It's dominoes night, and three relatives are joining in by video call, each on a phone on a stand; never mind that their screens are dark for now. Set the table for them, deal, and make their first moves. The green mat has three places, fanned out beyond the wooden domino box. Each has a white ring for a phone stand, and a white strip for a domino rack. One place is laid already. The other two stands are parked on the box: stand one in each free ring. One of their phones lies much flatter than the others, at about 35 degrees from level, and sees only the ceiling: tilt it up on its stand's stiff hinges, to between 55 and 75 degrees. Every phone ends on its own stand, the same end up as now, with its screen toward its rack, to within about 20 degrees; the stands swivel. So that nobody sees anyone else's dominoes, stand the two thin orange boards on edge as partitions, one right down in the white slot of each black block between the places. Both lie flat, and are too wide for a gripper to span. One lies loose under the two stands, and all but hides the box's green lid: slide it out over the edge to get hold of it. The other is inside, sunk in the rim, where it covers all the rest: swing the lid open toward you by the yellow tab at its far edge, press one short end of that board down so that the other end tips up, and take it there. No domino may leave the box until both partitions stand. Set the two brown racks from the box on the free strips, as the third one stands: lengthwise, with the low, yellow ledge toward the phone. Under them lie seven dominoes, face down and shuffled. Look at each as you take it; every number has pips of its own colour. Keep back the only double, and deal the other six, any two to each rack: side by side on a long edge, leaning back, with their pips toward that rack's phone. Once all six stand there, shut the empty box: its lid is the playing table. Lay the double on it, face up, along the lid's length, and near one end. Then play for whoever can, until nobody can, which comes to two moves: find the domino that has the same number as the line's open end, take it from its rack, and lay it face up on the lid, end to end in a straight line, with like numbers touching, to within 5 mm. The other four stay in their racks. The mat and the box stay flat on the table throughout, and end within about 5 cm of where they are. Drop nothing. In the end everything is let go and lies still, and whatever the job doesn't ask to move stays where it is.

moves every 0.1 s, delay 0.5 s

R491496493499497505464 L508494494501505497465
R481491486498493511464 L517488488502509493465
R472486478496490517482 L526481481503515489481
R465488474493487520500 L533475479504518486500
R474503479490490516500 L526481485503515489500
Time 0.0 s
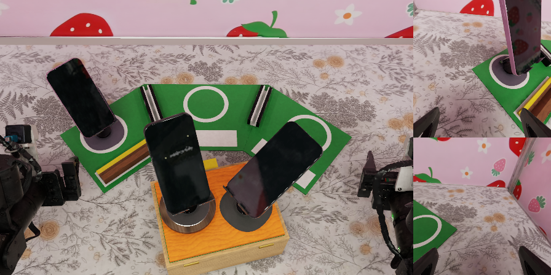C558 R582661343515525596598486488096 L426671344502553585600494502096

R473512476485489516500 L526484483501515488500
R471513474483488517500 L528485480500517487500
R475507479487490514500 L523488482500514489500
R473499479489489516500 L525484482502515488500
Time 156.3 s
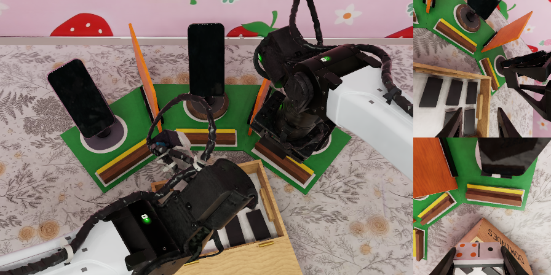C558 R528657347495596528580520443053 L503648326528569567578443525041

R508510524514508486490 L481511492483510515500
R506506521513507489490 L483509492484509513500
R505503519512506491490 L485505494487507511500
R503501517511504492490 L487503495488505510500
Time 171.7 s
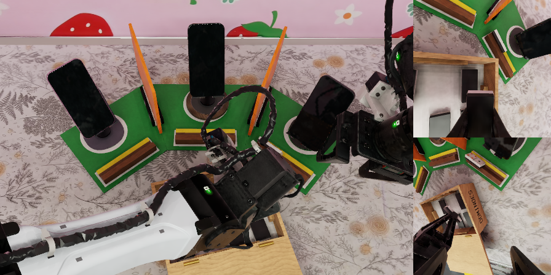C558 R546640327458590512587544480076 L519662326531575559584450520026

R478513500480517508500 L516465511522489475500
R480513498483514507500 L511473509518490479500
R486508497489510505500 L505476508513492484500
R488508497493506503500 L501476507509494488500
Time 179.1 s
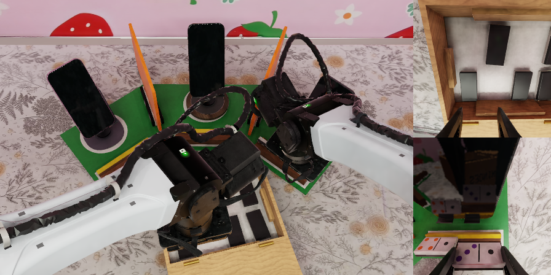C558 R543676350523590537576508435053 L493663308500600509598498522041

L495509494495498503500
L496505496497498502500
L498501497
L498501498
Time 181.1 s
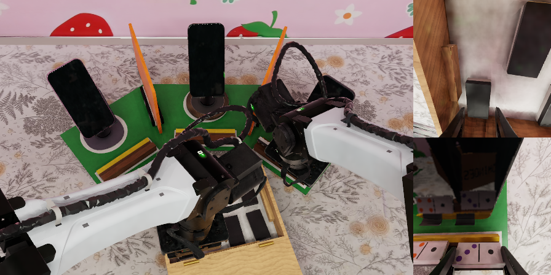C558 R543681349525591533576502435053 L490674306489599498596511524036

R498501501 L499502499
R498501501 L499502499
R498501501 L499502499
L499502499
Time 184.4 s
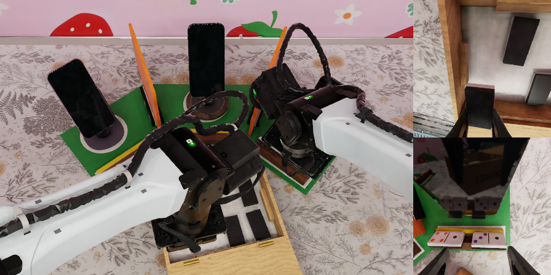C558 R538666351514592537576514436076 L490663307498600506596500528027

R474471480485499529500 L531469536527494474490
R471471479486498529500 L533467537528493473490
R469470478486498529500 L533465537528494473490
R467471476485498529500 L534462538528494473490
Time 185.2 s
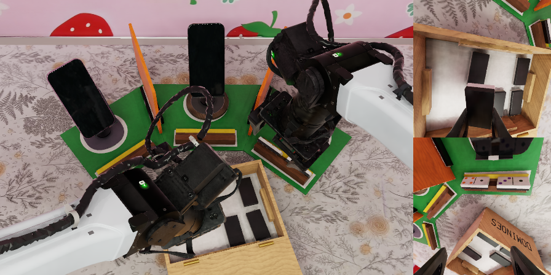C558 R523654341470595511569529433076 L498664318527587541586459531027

R475490487492499517500 L524460524521497479490
R481493489494500513500 L521462520517498483490
R483499491495499510500 L519464516514499486490
R485503493497499508500 L516468511511499489490
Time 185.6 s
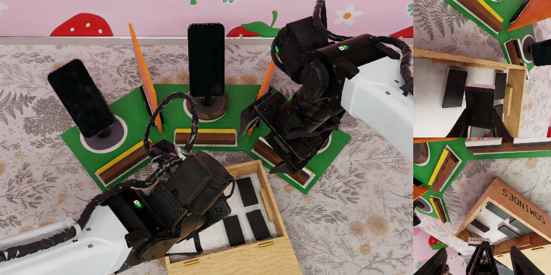C558 R517650337455589501565533431076 L502663324536576554578444527027

R486504495498500507500 L513473508509499491490
R488506496498500506500 L511476507507500492490
R488506497498500505500 L510478506507500493490
R488505497499500505500 L510479506507500494490
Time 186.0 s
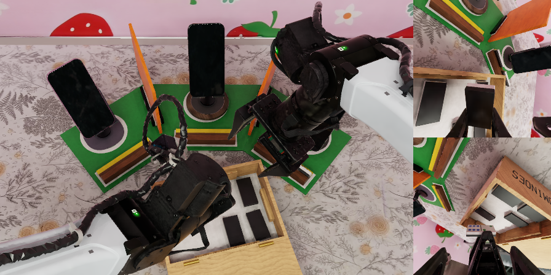C558 R513649334447585496561535429076 L505659329542566563571433522027

R489507497498500505500 L509480505506500494490
R492506497498500505500 L507484503505501495490
R494503498498500505500 L504487503503500497490
R494502498498499505500 L502490502
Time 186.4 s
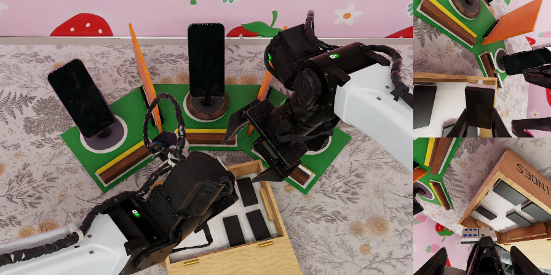C558 R510651334446584496561536429076 L506658329543563565569431521027

R495502497498499504500 L501493501
R495502497497499504500 L501493500
R495502497497499504500 L501493500
R496502497498500504500 L501495500
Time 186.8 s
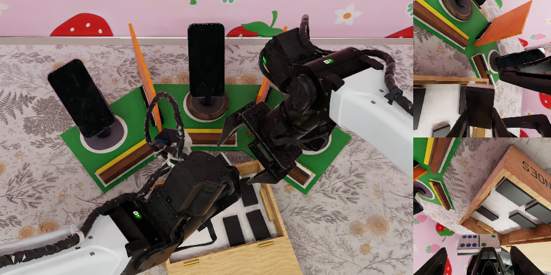C558 R509652334445584497560537429076 L508655330546558567566427518027

R497503498498500503500 L501497501
R499502499
L499502500
L499504499
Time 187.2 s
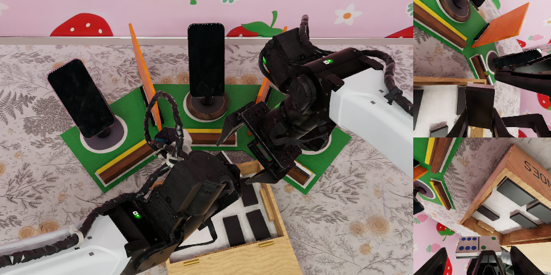C558 R508652333444583496560537429076 L508654330546558568566427518027

L499504499
L499504499
L499503499
L499502499
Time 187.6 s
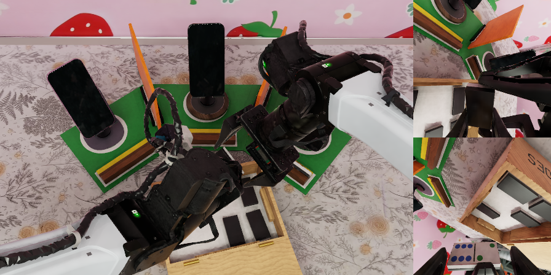C558 R507652332442581494559537429076 L509652331546556568565426517027

L499502500
hold
hold
R500500500500500499469
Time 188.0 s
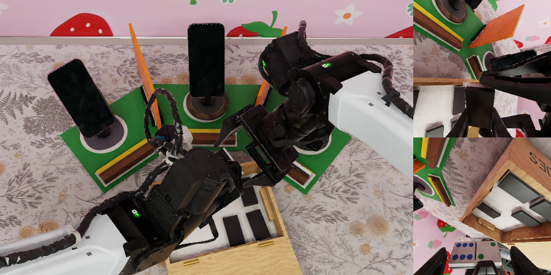C558 R507652332442581494559538429076 L508652331546557568565426518027

R500499500500500499469
R500499501500500499484
R501499500500500499493
R501499500500500499493
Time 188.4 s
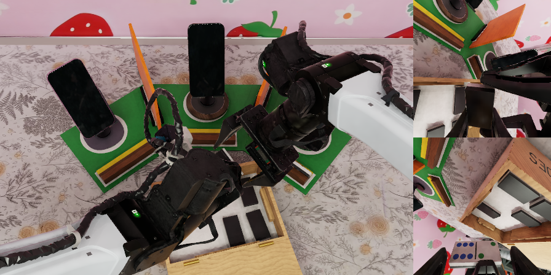C558 R507652332442581494559537429076 L508653331546557568565426518027

R501500500501500499493
hold
L500501500500501500516
L500501500500501500516
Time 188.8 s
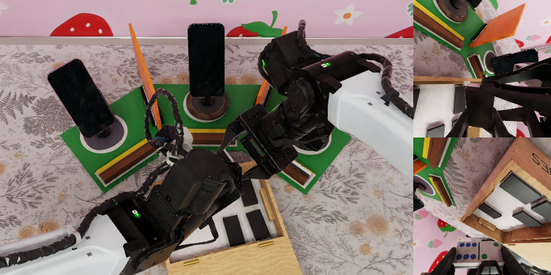C558 R507652333441581494559538429053 L508653330546557568565426518027

L495495491500501500512
L490488482
R499496508504497497490 L479481477496498498500
R498494516508495493490 L471477476492495497500
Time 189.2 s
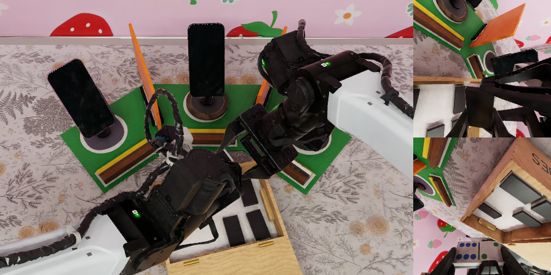C558 R507652333442581495559538429053 L508653330546557568566427518036

R497494520510493492490 L471484479489494498500
R496498521512491489490 L466492482483491498500
R497502520513489485490 L463495484478490497500
R499504514510490487490 L470497489481491497500
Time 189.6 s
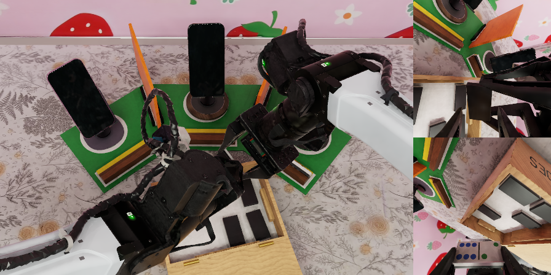C558 R508652333443582495560537429053 L506649328547556568565426516042

R499506514512490486490 L469490489481490495500
R500508516513489484490 L468488487478490494500
R498512520516488482490 L462486487475488493500
R496515522518487481490 L460482485474487492500
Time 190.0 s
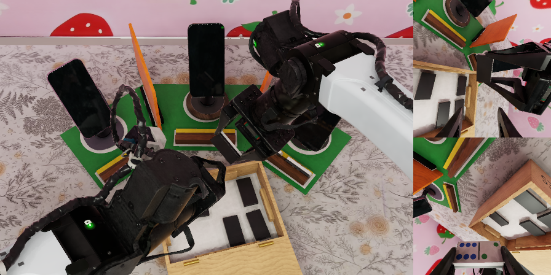C558 R505649343451587504568541439053 L496640323544562565560426530042

R499514514513490485490 L473492483479492494500
R499515516514490486490 L473494481479492494500
R499515520516490486490 L470494480477492494500
R498512519514491488490 L474493484481492495500
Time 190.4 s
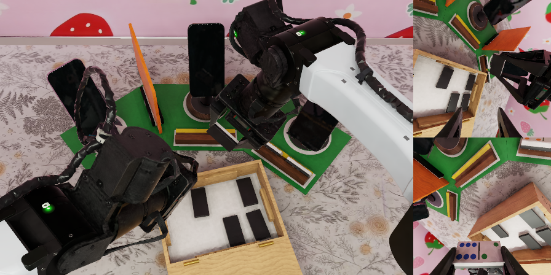C558 R504650348463592512579538451053 L485633323541569560551428548042

R497517520515490487490 L472486483481492494500
R497521522516490487490 L470486481479492493500
R497518521515491488490 L473489483480492494500
R499524523515489487490 L473490483480492494500
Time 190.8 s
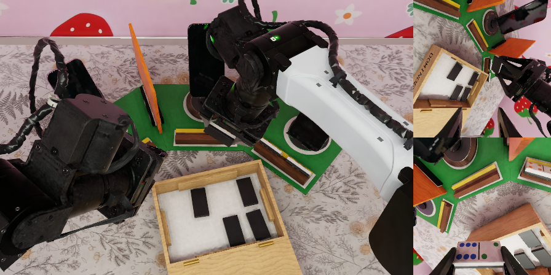C558 R504654351475595520587531463053 L476629321539576552542435564042

R499528527517488485490 L476494479479493494500
R501531529518487484490 L484499482482496495500
R501530529517488485490 L491504486486497497500
R501524528516489487490 L500508487489500498500
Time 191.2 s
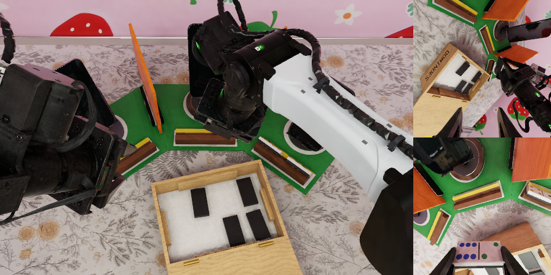C558 R503657355483594530593526474053 L466621320539580546532441574042

R500515523513491491490 L502508491491500498500
R499513519511493493490 L503505494493500498500
R499513515509494495490 L502504495494499498500
R500515513507495495490 L501503497496499499500
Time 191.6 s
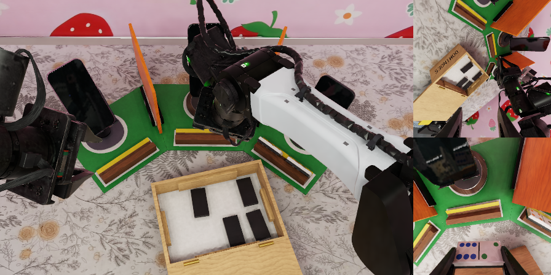C558 R504666362491591540598515487053 L460618318540583540526448582042

R501517511506496495490 L500502498497499499500
R501516510506497495490
R502515510506497495490
R502515510505497496490
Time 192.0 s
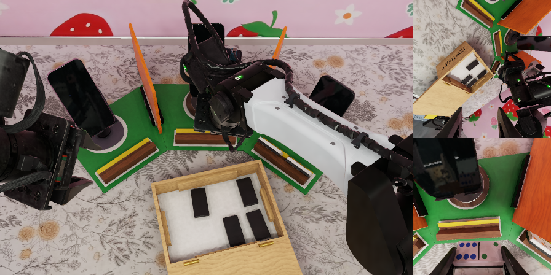C558 R504668366493588548599511494053 L461620316541584536527452583042

R501513509505497496490
R501512507504498497490
R501510505503499497490
R502508504502499498490
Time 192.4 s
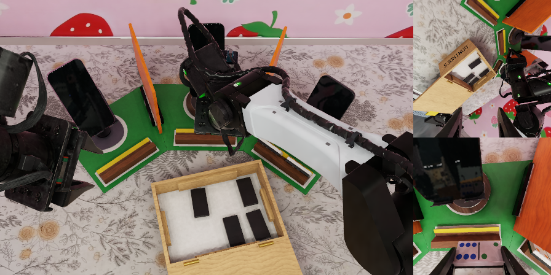C558 R504671368494586550600508498053 L461620316541585534526454585042

R502508504
R501508503
R501508502
R501506501
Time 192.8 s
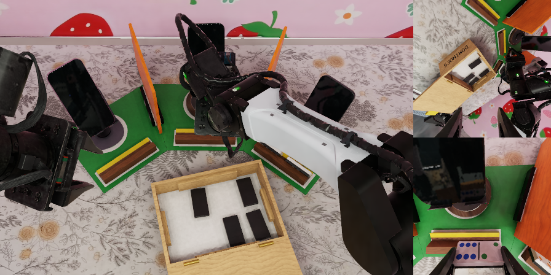C558 R504672369495585552600506500053 L461620316541585534525454585042

R501502501
hold
hold
hold
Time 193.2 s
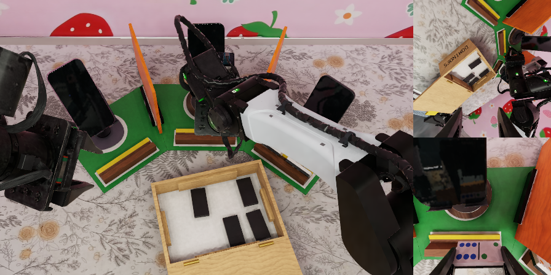C558 R504674369495585553600505501053 L461620316541585534525454585042

hold
R501505498499501499490
R501509497498501499490
R502512496498501498490
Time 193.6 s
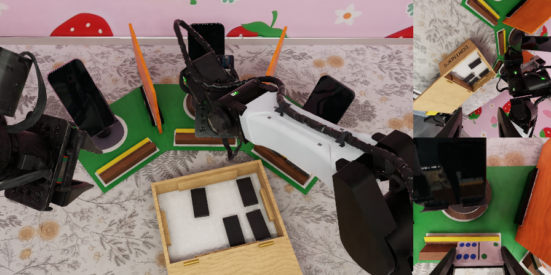C558 R504675370495584554600505501053 L461620316541585534525454585042

R502512496497500498490
R502512496497500498490
R501511497
R501512497
R501512497497500499490
R501512497
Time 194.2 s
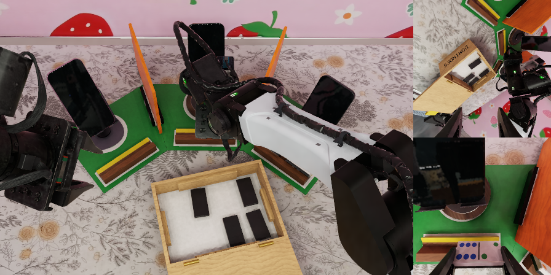C558 R505677369497585553600503501053 L461620316541585534525454585042

R500508498
R500504498
R499502499
R499502499
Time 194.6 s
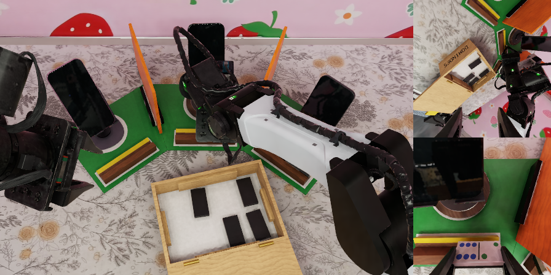C558 R505680369498586551600502501053 L461620316541585534525454585042

R499502499
R499502499
R499501499
R499501499
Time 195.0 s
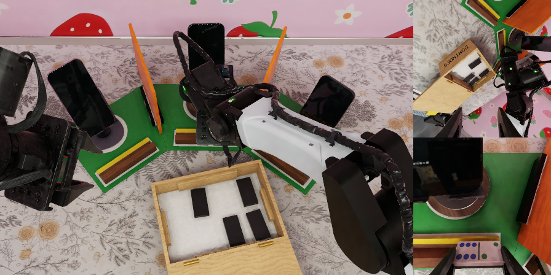C558 R506681369498586551600501501053 L461620316541585534525454585042

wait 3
R500500499499500500514
R499499499499500500511
R498487501502500502507
R497475503504500503500
R495461504506500505500
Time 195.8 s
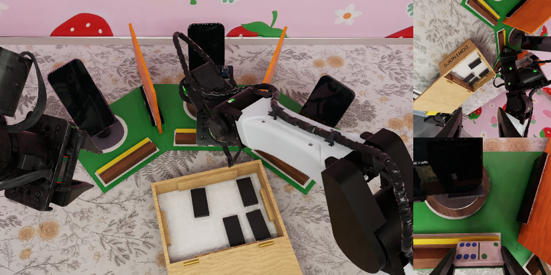C558 R506681368499586550600501501054 L461620316541585534525454585042

R494449504508500506500
R490441492505499506500
R487436480502498505500
R484440468499496503475
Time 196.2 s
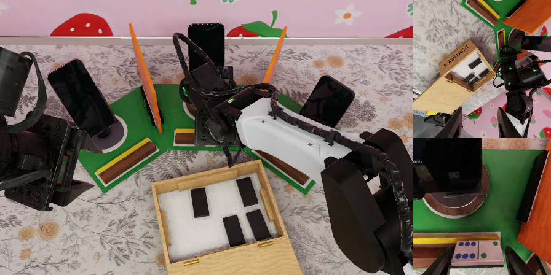C558 R506682368499587550600501501064 L461620316541585534525454585042

R485450459496495502475
R489459454493495501487
R495468465494498501500
R496471464493498501500
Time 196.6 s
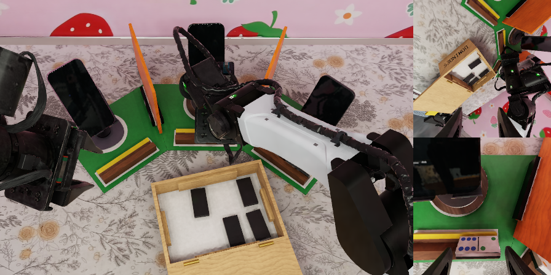C558 R504672366497586550600502502058 L461620316541585534525454585042

R495471461493497501500
R493468454491496502500
R493468463494496503500
R493477464494497504500
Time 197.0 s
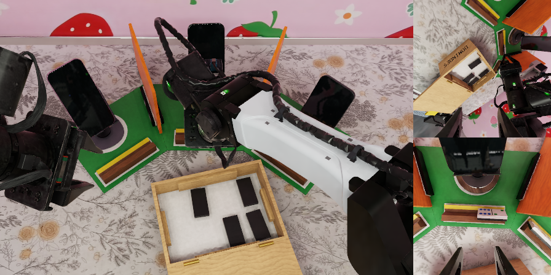C558 R500665354495590543600501507039 L461620316541585534525454585042

R494486466494497504500
R494493464493497504500
R495496464493497503500
R497493473495498503500
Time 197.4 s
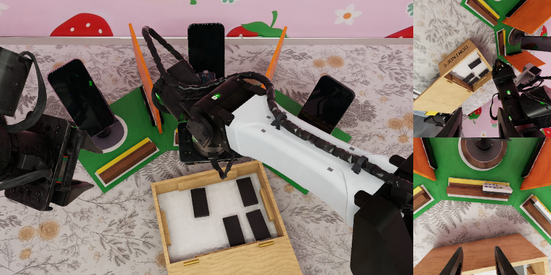C558 R498663344495594534599501511039 L461620316541585534525454585042

R499493481497499503500
R500494486499499503500
R500495488500500503500
R498495490501499504500
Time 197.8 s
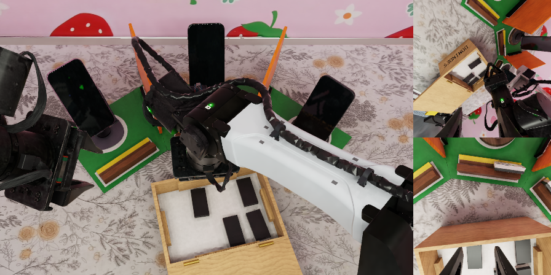C558 R495664335493596527599503515039 L461620316541585534525454585042

R496493492501499505500
R496491493502499505500
R495491494502500505500
R496491493502500504500
